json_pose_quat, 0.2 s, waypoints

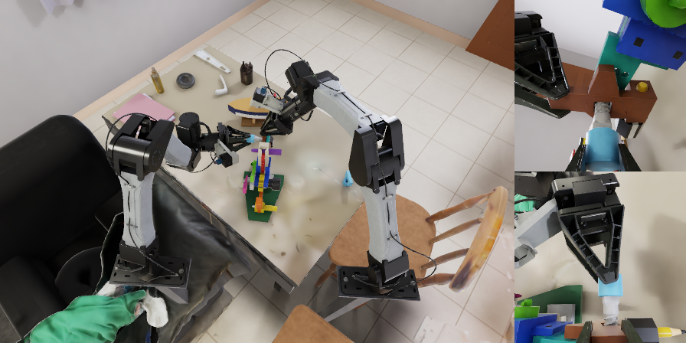R 400 14 146, -8 70 -71, 98 -8 -19, 23. L 396 67 103, 20 -98 -7, -31 1 -95, 24. Camera -189 0 857, 53 3 -85, 5 -100 -1
{"right": {"position": [0.400, 0.014, 0.146], "rotation": [0.318, -0.702, -0.600, -0.214], "gripper": 0.023}, "left": {"position": [0.396, 0.067, 0.103], "rotation": [0.035, 0.185, -0.709, 0.680], "gripper": 0.024}}

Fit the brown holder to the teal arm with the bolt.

{"right": {"position": [0.400, 0.013, 0.146], "gripper": 0.000}, "left": {"position": [0.396, 0.063, 0.103], "gripper": 0.000}}
